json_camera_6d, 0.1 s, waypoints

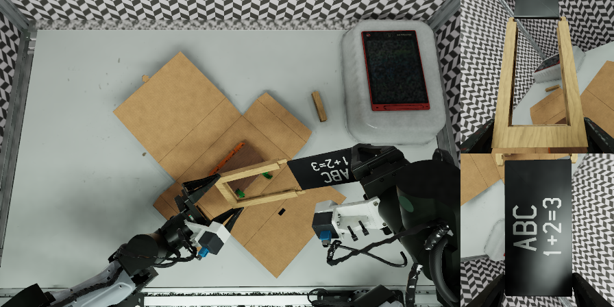R 211 21 515, -8 -48 88, -50 -74 -45, 68. L -7 82 668, 79 -61 9, 52 74 43, 84. Camera 851, 1 -25 -97
{"right": {"position": [0.211, 0.021, 0.515], "rotation": [-0.864, 0.470, 0.178, -0.497, -0.743, -0.450], "gripper": 0.068}, "left": {"position": [-0.007, 0.082, 0.668], "rotation": [0.330, 0.297, -0.896, 0.518, 0.737, 0.435], "gripper": 0.084}}

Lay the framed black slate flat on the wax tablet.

{"right": {"position": [0.208, 0.021, 0.520], "rotation": [-0.863, 0.472, 0.178, -0.499, -0.744, -0.444], "gripper": 0.053}, "left": {"position": [-0.007, 0.082, 0.668], "rotation": [0.338, 0.287, -0.896, 0.521, 0.736, 0.432], "gripper": 0.069}}
